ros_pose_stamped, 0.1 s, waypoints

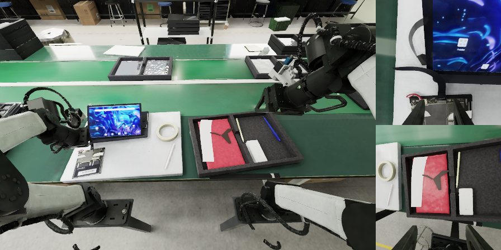R 226 -262 262, 37 24 -90, 6 -97 -23, 59. L 244 392 72, 36 5 -93, 14 -99 0, 34. Camera -85 -16 588, 62 -1 -78, -2 -100 0
right_pose: {position: {x: 0.2264, y: -0.2623, z: 0.2625}, orientation: {x: -0.974, y: -0.007, z: -0.190, w: 0.121}}
right_gripper: {position: 0.0593}
left_pose: {position: {x: 0.2438, y: 0.3919, z: 0.0723}, orientation: {x: -0.980, y: -0.066, z: -0.187, w: 0.014}}
left_gripper: {position: 0.0339}

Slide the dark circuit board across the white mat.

right_pose: {position: {x: 0.2260, y: -0.2619, z: 0.2626}, orientation: {x: -0.975, y: -0.011, z: -0.188, w: 0.118}}
right_gripper: {position: 0.0604}
left_pose: {position: {x: 0.2427, y: 0.3888, z: 0.0426}, orientation: {x: -0.982, y: -0.068, z: -0.177, w: 0.010}}
left_gripper: {position: 0.0342}
